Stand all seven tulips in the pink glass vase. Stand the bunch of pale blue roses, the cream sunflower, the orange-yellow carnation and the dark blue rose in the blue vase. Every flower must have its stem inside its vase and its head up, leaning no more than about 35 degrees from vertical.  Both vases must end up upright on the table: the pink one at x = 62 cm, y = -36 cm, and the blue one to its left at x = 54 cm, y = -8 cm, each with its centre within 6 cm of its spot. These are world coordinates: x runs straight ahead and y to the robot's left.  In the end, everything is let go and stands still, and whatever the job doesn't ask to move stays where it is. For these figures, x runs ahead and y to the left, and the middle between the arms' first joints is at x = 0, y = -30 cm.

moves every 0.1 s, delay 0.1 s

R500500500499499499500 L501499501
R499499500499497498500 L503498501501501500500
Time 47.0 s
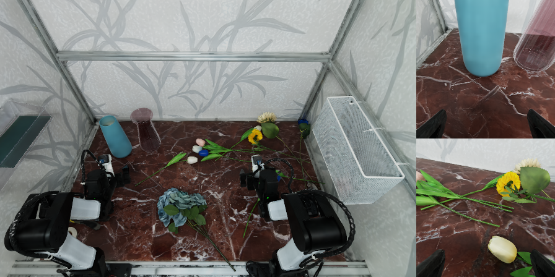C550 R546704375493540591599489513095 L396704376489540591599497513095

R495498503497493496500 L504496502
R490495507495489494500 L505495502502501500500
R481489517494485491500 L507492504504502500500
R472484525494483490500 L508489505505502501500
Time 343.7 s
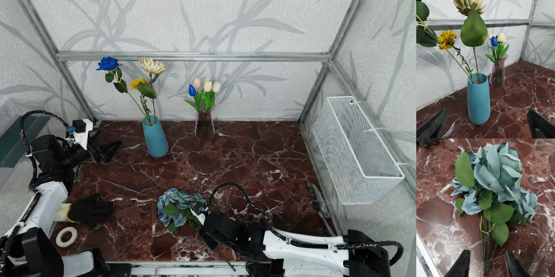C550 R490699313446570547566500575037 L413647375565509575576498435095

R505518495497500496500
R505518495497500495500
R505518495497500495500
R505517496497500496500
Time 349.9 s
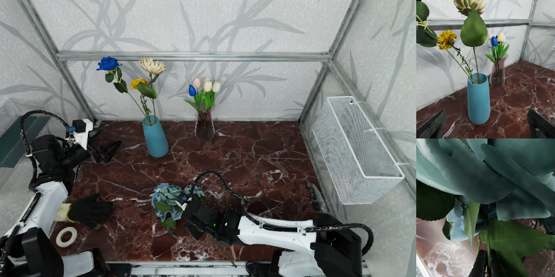C550 R479697319452576544566499575003 L413647375565509575576498435095

R495492502501500503498
R496495501
R498499500
hold
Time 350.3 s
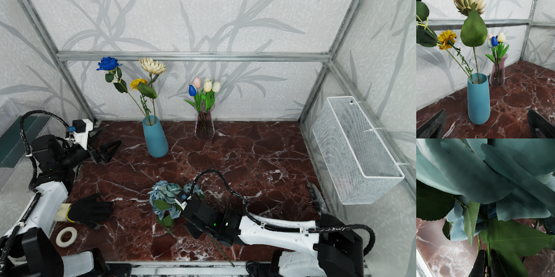C550 R478695320450574545567500574003 L413647375565509575576498435095

hold
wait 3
R499497502501500501498
R498493505503500503498
R496482513506500507498
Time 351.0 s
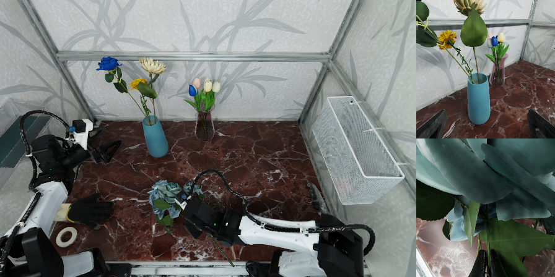C550 R478694320449573545567500574003 L413647375565509575576498435095

R494472520510499510498
R492460528514499514498
R490454534517499516498
R488449535519498518498
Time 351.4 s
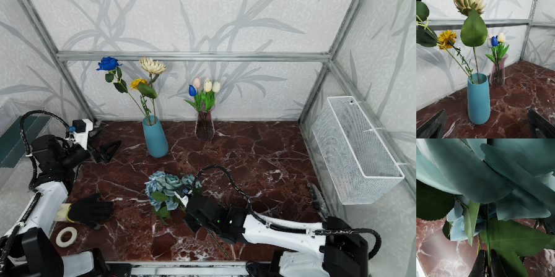C550 R476684327441561553567500574003 L413647375565509575576498435095

R485447535520497518498
R484444535520496519498
R484442535521496520498
R483439535521496521498
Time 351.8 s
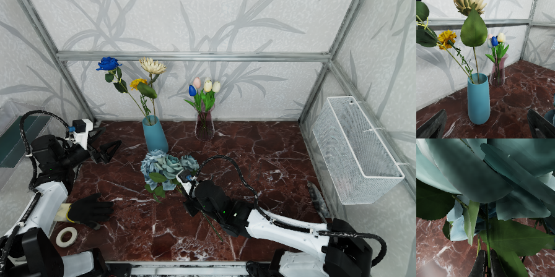C550 R473670338433539563568498573003 L413647375565509575576498435095

R480438535522496521499
R480438535522495520498
R481438534522495520498
R483437534522496521498
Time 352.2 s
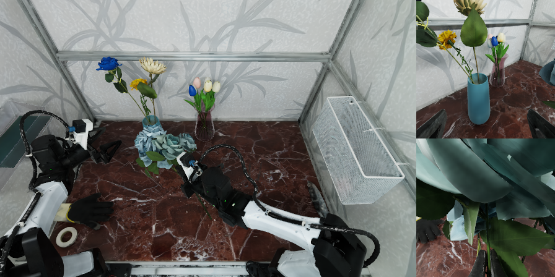C550 R469654350428513568568497573003 L413647375565509575576498435095

R483437533523496521498
R484438532523496521498
R486439531523496521498
R488439530523496520499
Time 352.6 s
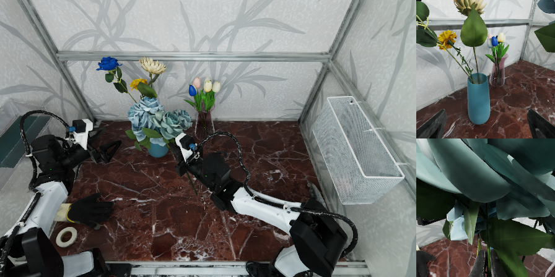C550 R464637361427485567568497573003 L413647375565509575576498435095

R489440530523496520498
R489442530522496520498
R489446530522497519499
R490450530520497518498
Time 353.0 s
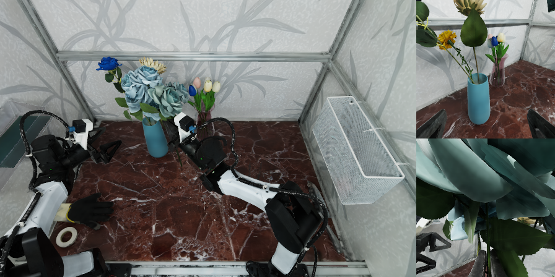C550 R460614373434452558568494573003 L413647375565509575576498435095

R490454530519497518498
R488465532518497517498
R484477535517497516499
R479502534513497511499
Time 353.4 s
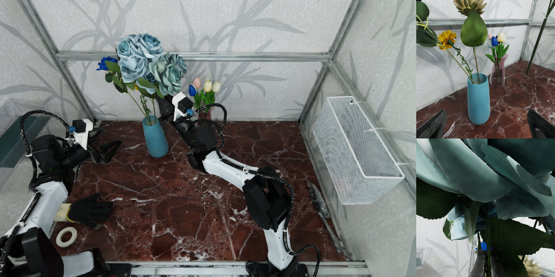C550 R457598381446428544569492572003 L413647375565509575576498435095

R477521533509498507499
R477531530505499503499
R482529524
R485526522500499499499
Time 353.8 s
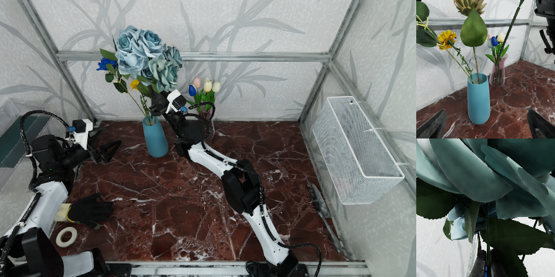C550 R452599387454418533569491572003 L413647375565509575576498435095

R486523520500499498499
R485523521500499499499
R482530524498499496499
R480535527496500495499
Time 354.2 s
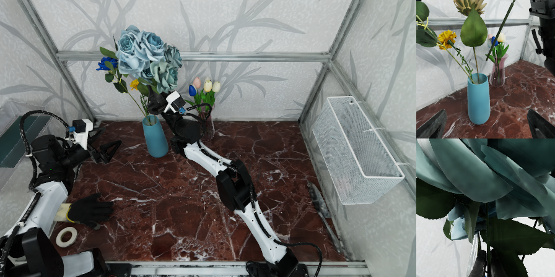C550 R452597387460412526569490571003 L413647375565509575576498435095

R479536528494500494499
R479535529494500493499
R478535530493500493499
R479534528493500492499
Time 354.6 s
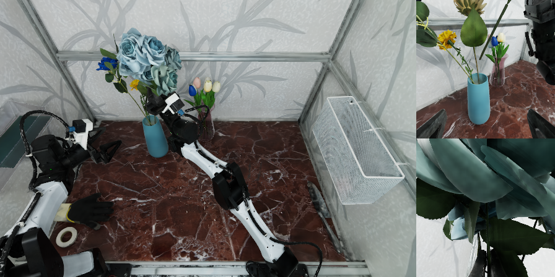C550 R451598387464410522570489571003 L413647375565509575576498435095

R479535529491500491499
R478535529489500489499
R480533527490500490499
R482532526490500490499
